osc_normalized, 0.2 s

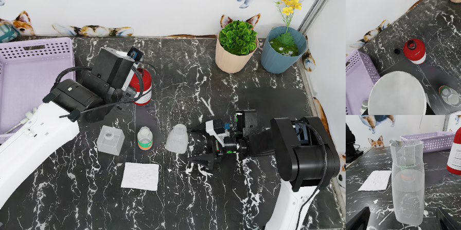R 312 -127 44, 2 99 -10, 99 -3 -11, 92. L 404 75 232, 68 -10 -73, -47 -82 -32, 42. Camera -4 2 858, 45 -9 -89, -5 -100 7

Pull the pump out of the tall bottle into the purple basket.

[-0.001, -0.007, 0.013, -0.003, -0.005, -0.004, -1.00, 0.070, 0.131, -0.030, 0.086, 0.040, 0.010, 1.00]
